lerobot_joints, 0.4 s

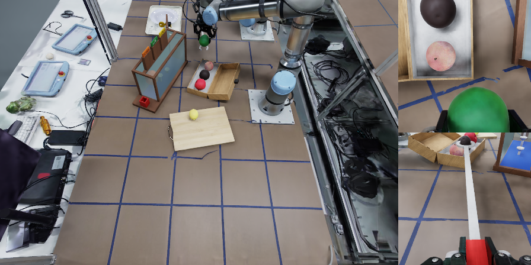R joints 47 -72 115 -84 -52 -155, 432 -372 96, -3 86 -51, 100 4 2, 25. L joints -118 -100 -103 -67 90 -98, 412 5 179, 0 0 -100, 94 -33 0, 67. Camera 457 1128 1017, -2 -49 -87, -100 -2 4
{"right_j1.pos": 46.7, "right_j2.pos": -72.0, "right_j3.pos": 115.3, "right_j4.pos": -83.9, "right_j5.pos": -52.1, "right_j6.pos": -154.8, "right_grip.pos": 28, "left_j1.pos": -118.1, "left_j2.pos": -99.7, "left_j3.pos": -102.5, "left_j4.pos": -67.5, "left_j5.pos": 90.3, "left_j6.pos": -97.7, "left_grip.pos": 76}

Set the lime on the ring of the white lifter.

{"right_j1.pos": 46.7, "right_j2.pos": -72.0, "right_j3.pos": 115.3, "right_j4.pos": -83.9, "right_j5.pos": -52.1, "right_j6.pos": -154.8, "right_grip.pos": 1, "left_j1.pos": -120.7, "left_j2.pos": -101.8, "left_j3.pos": -99.6, "left_j4.pos": -68.5, "left_j5.pos": 90.7, "left_j6.pos": -97.7, "left_grip.pos": 31}
